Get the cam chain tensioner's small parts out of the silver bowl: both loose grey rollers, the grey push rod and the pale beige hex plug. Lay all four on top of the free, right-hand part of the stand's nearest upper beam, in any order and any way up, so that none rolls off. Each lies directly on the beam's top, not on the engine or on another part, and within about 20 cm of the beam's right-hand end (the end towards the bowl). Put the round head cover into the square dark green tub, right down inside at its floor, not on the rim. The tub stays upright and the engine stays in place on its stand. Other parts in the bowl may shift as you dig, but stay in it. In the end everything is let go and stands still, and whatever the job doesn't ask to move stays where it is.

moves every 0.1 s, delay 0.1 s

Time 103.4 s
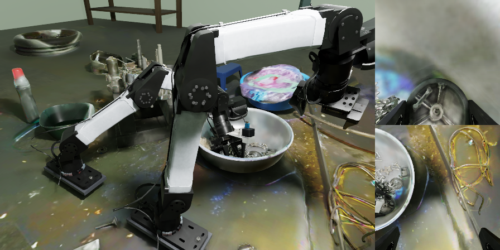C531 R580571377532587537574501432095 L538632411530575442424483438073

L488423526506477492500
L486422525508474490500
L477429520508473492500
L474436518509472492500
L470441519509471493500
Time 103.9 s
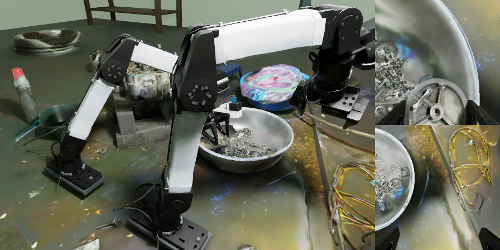C531 R580571377532587537574501432095 L525611417542579456444485419073

L467444521509470493500
L469450523509472493500
L470457523509474493500
L472464523508476493500
L470470522507476494500
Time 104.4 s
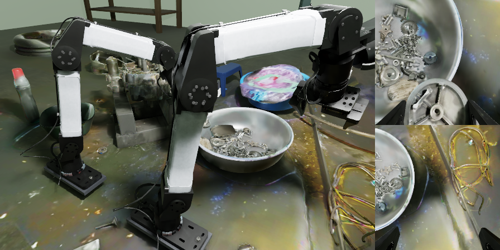C531 R580571377532587537574501432095 L510597420551582476469491405073

L468472522506476494500
L473474520505479494500
L471476520504479495500
L469478520504478495500
L469482518503479496500
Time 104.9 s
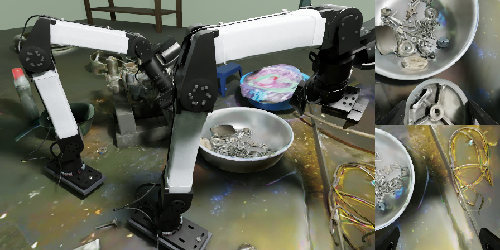C531 R580571377532587537574501432095 L494590426554584494497495400073

L466483519504479496500
L465484520504479495500
L464486520504479496500
L463486520504479496500
L463487520504480496500
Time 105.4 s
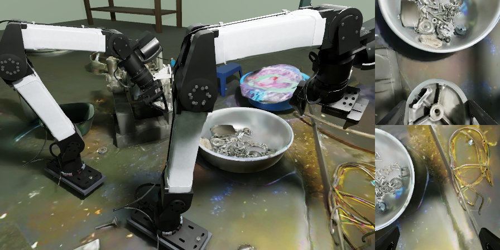C531 R580571377532587537574501432095 L478588431552585507521495402073

L462489520504480496500
L460490519504480497500
L460490519504480497500
L461490519504481497500
L460491519504480498500
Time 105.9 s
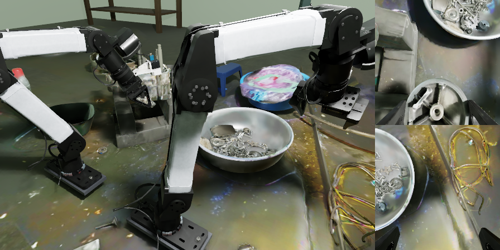C531 R580571377532587537574501432095 L461587437547586519545495411073

L460492518505481498500
L462493517505482498500
L461494517505481499500
L461494518505481499500
L465494517505483500500
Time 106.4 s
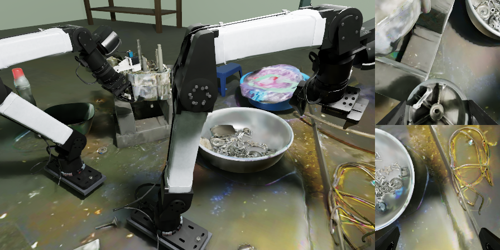C531 R580571377532587537574501432095 L444586442539587530567495426073

L464495517506483500500
L463495518506483500500
L467494517507485500500
L467495517507485501500
L466496518507485501500
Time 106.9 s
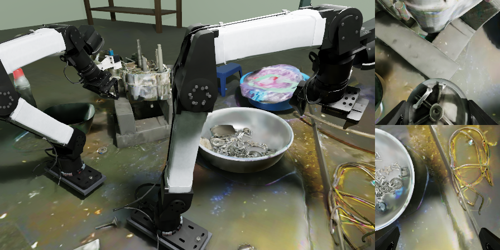C531 R580571377532587537574501432095 L428586447528588538585496447073

L472495516507487501500
L469496518507488501500
L468496519508489501500
L463498521508489501500
L462499523509490501500
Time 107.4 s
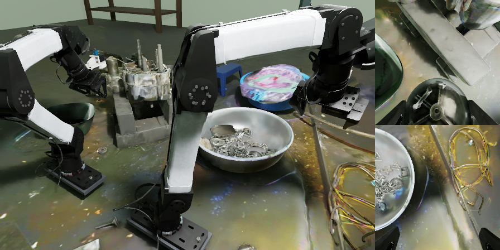C531 R580571377532587537574501432095 L414588451517589542595497467073

L463499526511492501500
L462498529512492502500
L472496526513496502500
L472496528513495503500
L468498529514493503500
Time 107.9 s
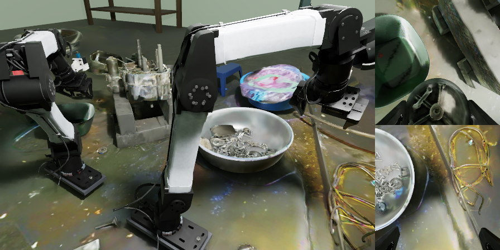C531 R580571377532587537574501432095 L400591456510589544599496484073

L460501531513489503500
L468498527513492504500
L469499529513491505500
L466501530514488505500
L461505531513485505500
